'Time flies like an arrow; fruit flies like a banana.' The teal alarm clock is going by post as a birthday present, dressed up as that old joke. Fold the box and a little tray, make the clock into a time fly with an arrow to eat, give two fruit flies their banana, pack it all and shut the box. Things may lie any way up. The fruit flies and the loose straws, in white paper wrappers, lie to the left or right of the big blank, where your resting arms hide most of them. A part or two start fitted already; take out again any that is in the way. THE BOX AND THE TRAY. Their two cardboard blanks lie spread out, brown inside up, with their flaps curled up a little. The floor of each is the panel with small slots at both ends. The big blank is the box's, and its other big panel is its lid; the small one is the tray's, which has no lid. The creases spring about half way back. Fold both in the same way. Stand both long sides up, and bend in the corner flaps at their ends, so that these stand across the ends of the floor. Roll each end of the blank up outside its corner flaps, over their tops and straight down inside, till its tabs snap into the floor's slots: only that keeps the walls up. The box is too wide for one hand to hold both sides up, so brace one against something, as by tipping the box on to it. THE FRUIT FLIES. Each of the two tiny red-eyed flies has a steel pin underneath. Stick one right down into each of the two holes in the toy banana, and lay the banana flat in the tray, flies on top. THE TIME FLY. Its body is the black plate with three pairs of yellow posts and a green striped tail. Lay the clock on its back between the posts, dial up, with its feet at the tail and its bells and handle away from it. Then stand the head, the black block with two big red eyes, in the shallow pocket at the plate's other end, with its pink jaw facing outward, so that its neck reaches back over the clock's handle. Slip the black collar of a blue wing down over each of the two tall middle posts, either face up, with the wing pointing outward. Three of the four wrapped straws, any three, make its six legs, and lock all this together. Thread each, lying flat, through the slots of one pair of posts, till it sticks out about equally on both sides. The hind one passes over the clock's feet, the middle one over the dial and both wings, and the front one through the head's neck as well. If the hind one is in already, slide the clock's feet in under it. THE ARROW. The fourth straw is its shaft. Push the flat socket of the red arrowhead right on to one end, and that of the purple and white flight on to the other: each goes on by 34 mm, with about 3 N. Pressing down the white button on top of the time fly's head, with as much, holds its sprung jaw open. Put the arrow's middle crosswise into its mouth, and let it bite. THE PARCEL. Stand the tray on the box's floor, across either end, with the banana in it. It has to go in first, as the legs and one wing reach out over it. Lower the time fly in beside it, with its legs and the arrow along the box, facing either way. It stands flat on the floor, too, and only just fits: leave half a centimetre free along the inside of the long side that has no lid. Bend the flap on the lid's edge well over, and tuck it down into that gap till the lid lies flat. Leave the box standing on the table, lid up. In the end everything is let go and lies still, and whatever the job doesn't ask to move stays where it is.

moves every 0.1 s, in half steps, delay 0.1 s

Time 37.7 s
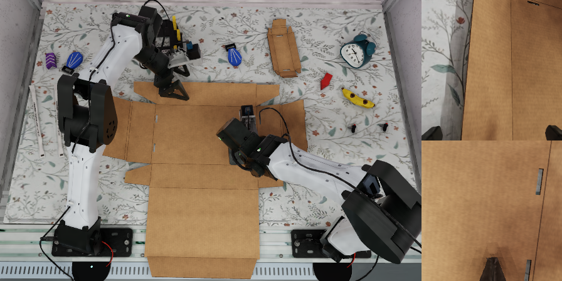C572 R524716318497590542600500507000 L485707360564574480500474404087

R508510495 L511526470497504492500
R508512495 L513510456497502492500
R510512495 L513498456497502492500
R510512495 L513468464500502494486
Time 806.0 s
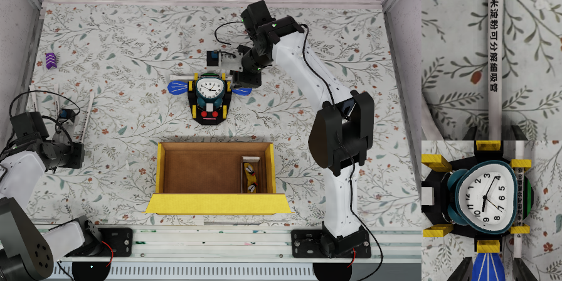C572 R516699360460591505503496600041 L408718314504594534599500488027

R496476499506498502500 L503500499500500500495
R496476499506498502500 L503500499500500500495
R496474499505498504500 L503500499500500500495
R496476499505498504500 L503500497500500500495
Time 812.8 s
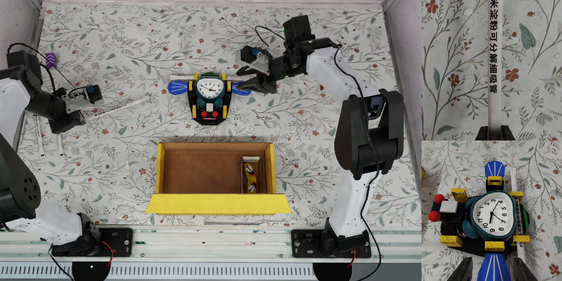C572 R519696359418557502502499600041 L415704333527596509536499407010

R498510506 L519504529505556493500
R499510504 L516514521505546493500
R499512502 L514520514504534495500
R499512502 L509524510501524496500
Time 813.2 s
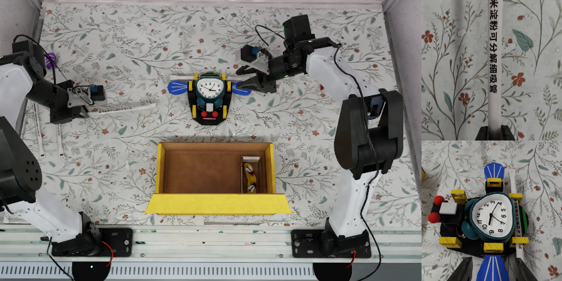C572 R519696359417556502502499600041 L417705337531595503512500401010

R499512502 L508522512501520496500
R499512502 L507522515503516497500
R499512502 L507522515503514497500
R499510502 L506520517505514498500
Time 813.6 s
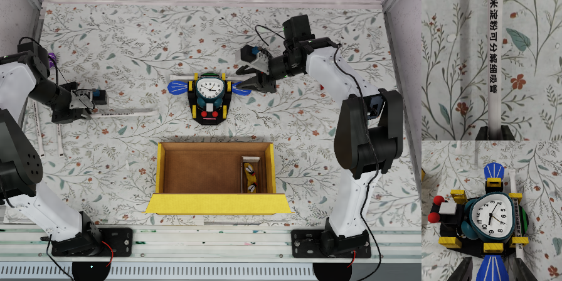C572 R519696359417556502502499600041 L418708337533594500503499400010

R499508502 L504518517505510498500
R499506502 L504512519504508500500
R499506502 L502508518504504500500
R499506502 L503506516
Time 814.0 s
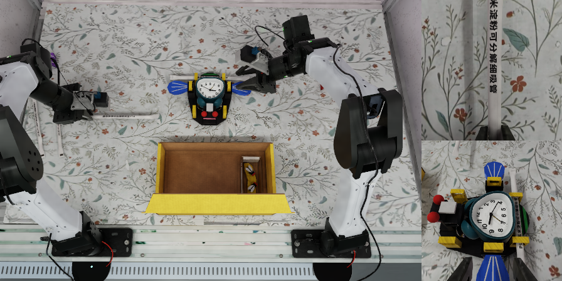C572 R519697359417556502502499600041 L418709337534594499499499400010

R499506502 L503506514
R499506502 L503508514
R499506502 L503508514
R500504500 L501508513
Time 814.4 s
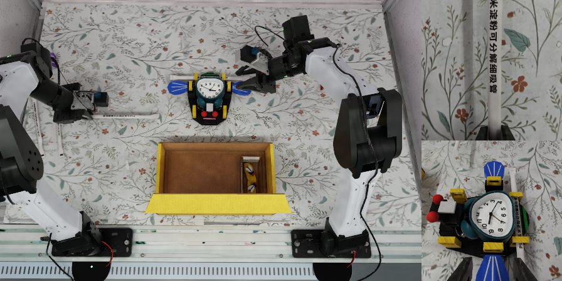C572 R519697359417556501502500600041 L418709337533594499499499400010

L501508513
L501508513
L501508513
L501508513
L501506513
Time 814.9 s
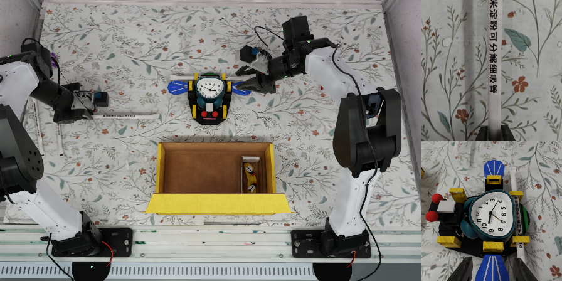C572 R519697359417556501502500600041 L418709338534594499498499400010

L502502511
L501500509
L500498504
hold
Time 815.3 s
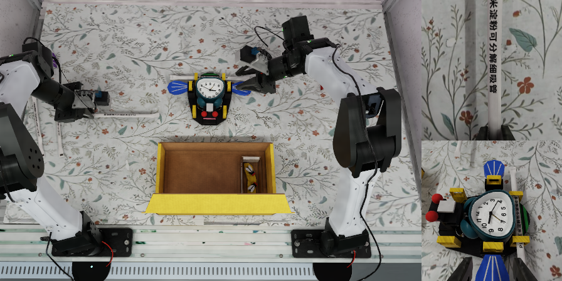C572 R519697359417556501502500600041 L418710339534594499498500400010

hold
R491512501
R485522501
R483526500
R482532497
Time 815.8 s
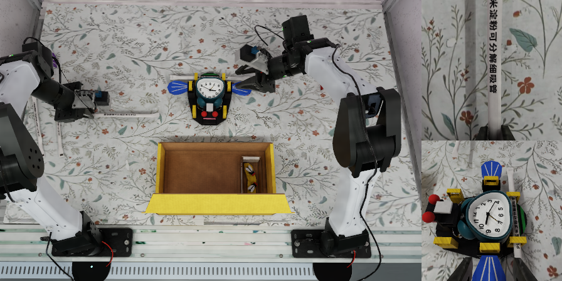C572 R519697360417556502502499600041 L418710339534594500498500400010

R479536492
R482534491
R484534492
R488530493
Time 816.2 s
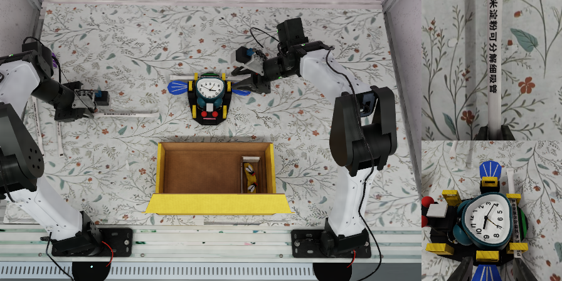C572 R516700361417555502502499600041 L418710339534594500498501400010

R488530493
R486530492
R486528491
R491526490
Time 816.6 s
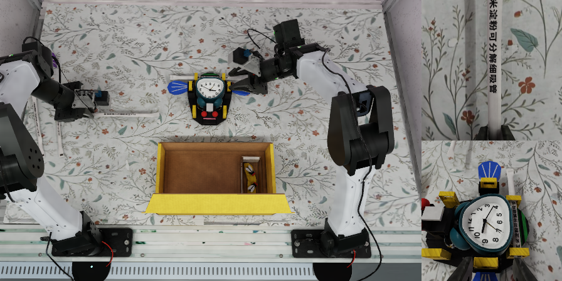C572 R514701361416554502502499600041 L418710339534594500498501400010

R495524490
R499522491
R499522491
R501522492
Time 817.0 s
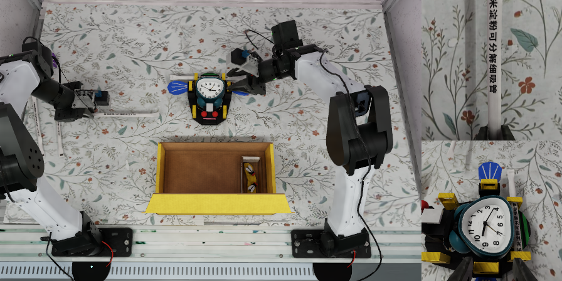C572 R513702361416554502502499600041 L418710339534594500498501400010

R499522491
R499522491
R499522491
R501522492
R499522491
R501520492
R500518494
R500516494
R500516494
R500516494
R500516494
R500516494
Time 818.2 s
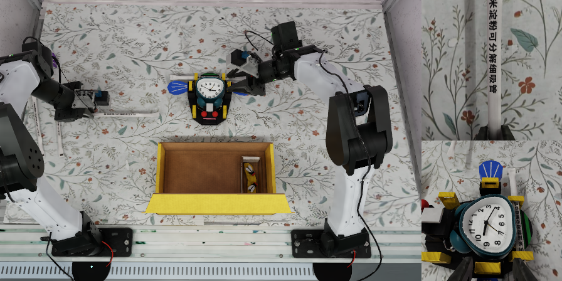C572 R513703360416554502502499600041 L418710339534594500498501400010

R501514496
R503510499
R504506501
R504504501
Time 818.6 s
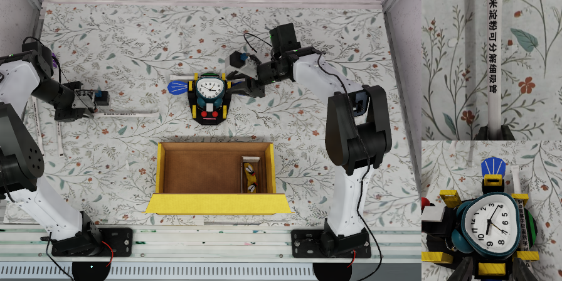C572 R513704359417555501502500600041 L418710339534594500498501400010

R502504501
R502504501
R502504501
R502504501
R502504501
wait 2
R502500501500500500492
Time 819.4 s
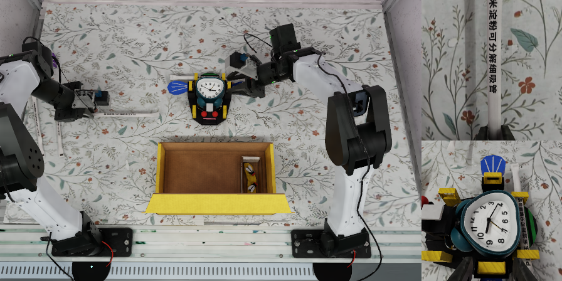C572 R513704359417556502502500600041 L418710339534594500498501400010

R500500500500500500492
R500500500500500500484
R500500500500500500484
R500500500500500500484
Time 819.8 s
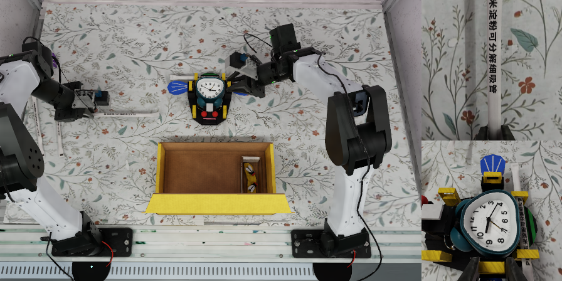C572 R513705360417556502502500600026 L418710339534594500498501400010

R499500502502500501485
R499500502502500501492
R500500500500500500492
R500500500500500500492
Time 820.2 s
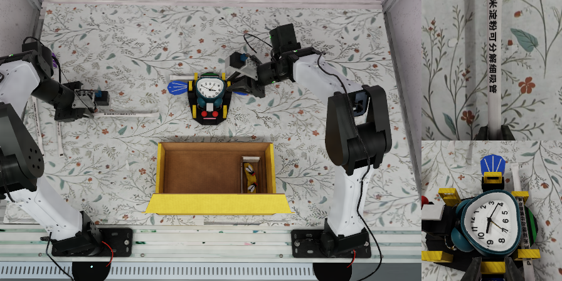C572 R513705359417556502502500600024 L418710339534594500498501400010

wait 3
L519500505
L540500509
L553500512
L557500513501498498500
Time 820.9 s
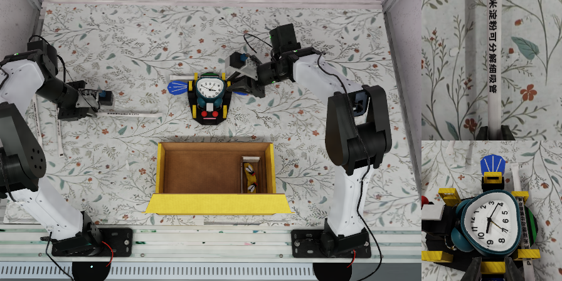C572 R513705359417556502502500600024 L421710340534594500496501400010

L551500511
L543500510500492500500
L536500507500492500500
L522500504498492499500
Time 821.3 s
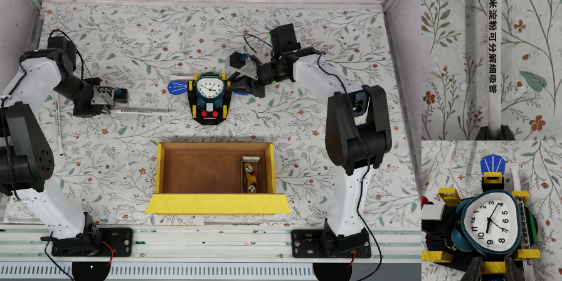C572 R513705359417556502502500600024 L431710342534594500493502400010

L516500502498492499500
L513500501498492499500
L516500502498494499500
L518500503
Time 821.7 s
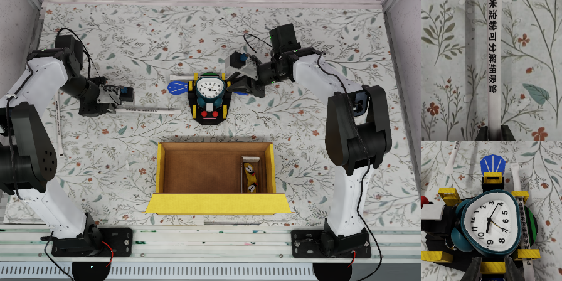C572 R513705359417556502502500600024 L434710343534594500494502400010

L518500505
L518500505500494500500
L512500507500494500500
L507500505500494500500
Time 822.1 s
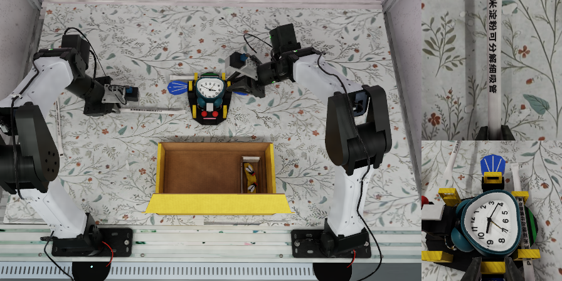C572 R513705359417556502502500600024 L437710343534594499494502400010

L500500504500494500500
L499500504500494500500
hold
hold
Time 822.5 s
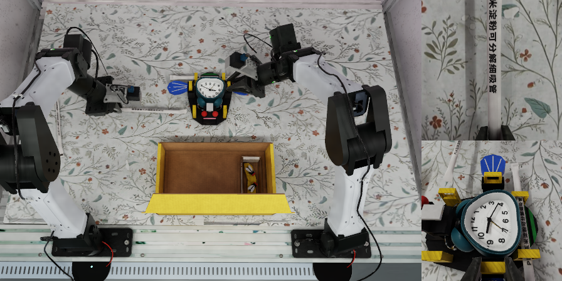C572 R513705359417556502502500600024 L438710343534594500494502400010

L504500501500494500500
L510500502498492499500
L513500501498492499500
L515500499498492499500
L511500500498494499500
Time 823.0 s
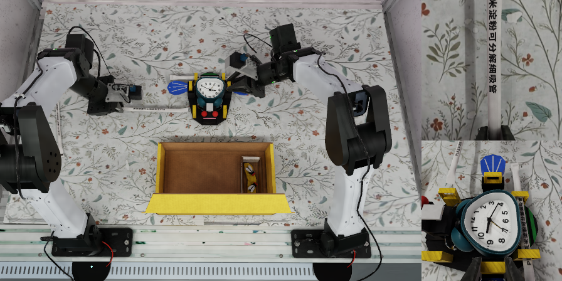C572 R513705359417556502502500600024 L439710344534594500496501400010

L506500500
hold
hold
hold
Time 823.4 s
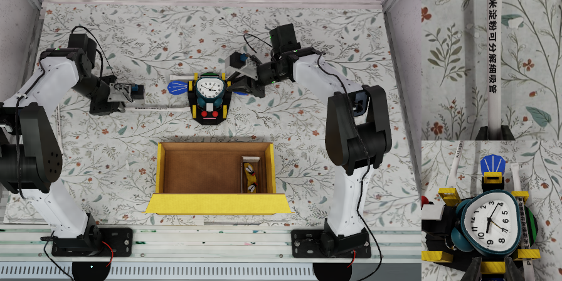C572 R513705359417556502502500600024 L440710344534594500497501400010

L507500498
L511500498
L517500500
L520500499
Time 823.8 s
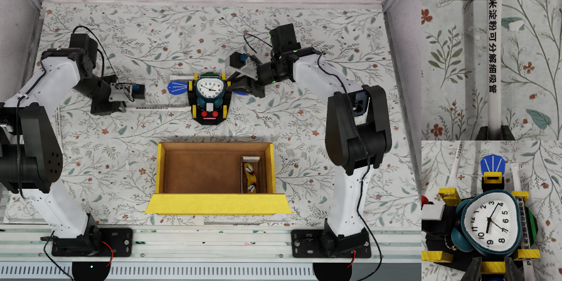C572 R513705359417556502502500600024 L441710344534594500498501400010

L513500499
L513500499
L518500498
L518500498
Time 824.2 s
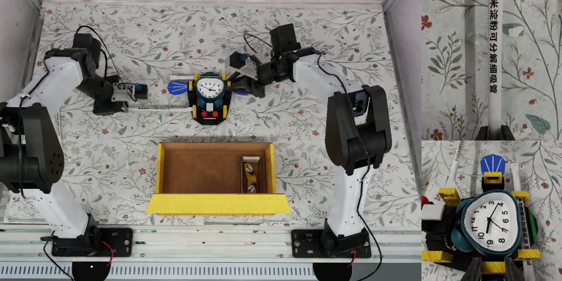C572 R513705359417556502502500600024 L442710344533594500498500400010

L513500499
hold
hold
hold
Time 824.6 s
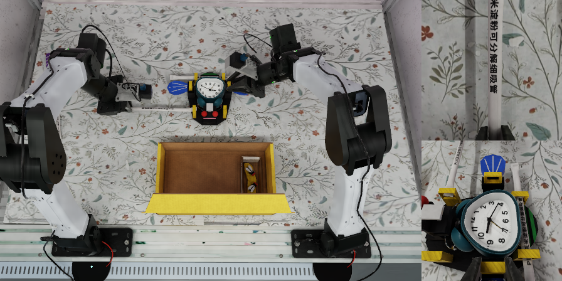C572 R513705359417556502502500600024 L445710344534594500497501400010

L507500498
L518500498
L527498497
L534498496
L538498495
L542498497
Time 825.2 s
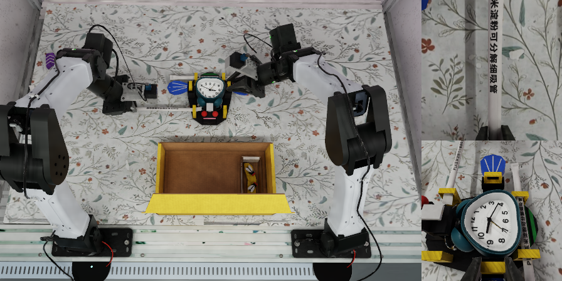C572 R513705359417556502502500600024 L448710344534594500498501400010

L544498497
L539498498
L534498500
L521498501
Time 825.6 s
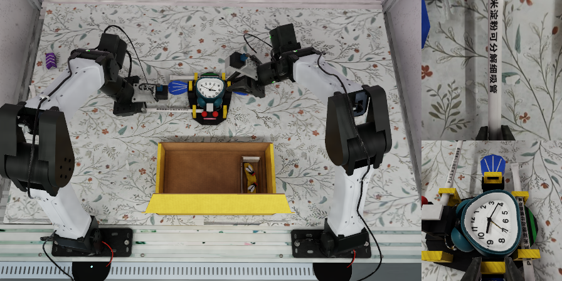C572 R513705359417556502502500600024 L456710343534594499497500400010

L516498502
L516498502
L518498503
L520498503
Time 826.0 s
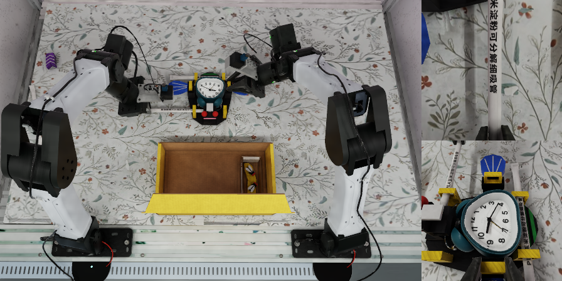C572 R513705359417556502502500600024 L458710343534594499498499400010

L519498505
L519498505
L515498506
L508498507
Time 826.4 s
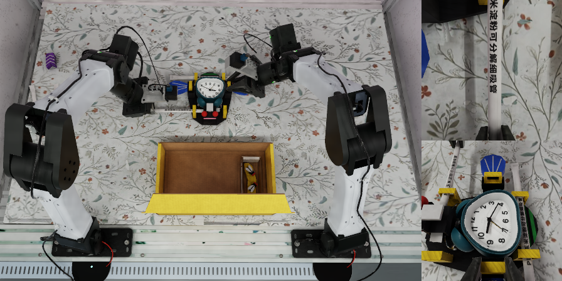C572 R513705359417556502502500600024 L461710342534594499499499400010

L503498508
L502498507
L502498507
L502498507
L502498507
L502498505
L502498505
L502498505
L502498505
L500498506
L500498506
L500498504
L500498504
L507498505
L513498505
L513498505
